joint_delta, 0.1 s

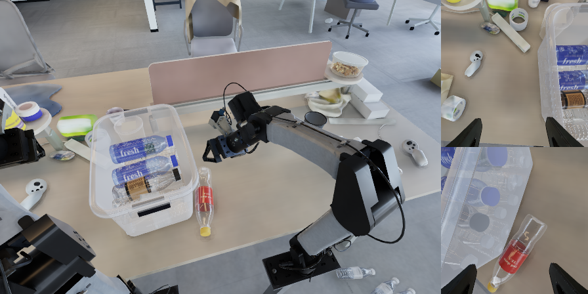R joints 16 84 67 -42 -26 5, 323 -56 184, 32 56 -77, 39 -81 -43, 80. L joints 35 92 116 -85 17 27, 305 387 339, 54 3 -84, 6 -100 1, 70. Camera -115 45 719, 65 -18 -74, -26 -97 0

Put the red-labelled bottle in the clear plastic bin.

R561476353671638811501
